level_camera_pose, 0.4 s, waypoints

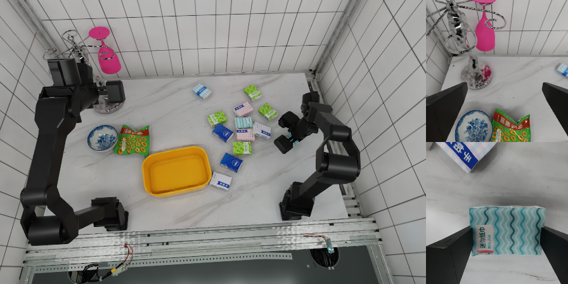R 311 850 455, -8 99 13, 80 -1 60, 66. L -352 587 499, -6 62 79, 100 1 7, 86. Camera 893, 0 88 47, 100 0 0
R578712364492599513580499560066 L412647375494562579600501507086

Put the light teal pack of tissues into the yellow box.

R558697359492599513584500554061
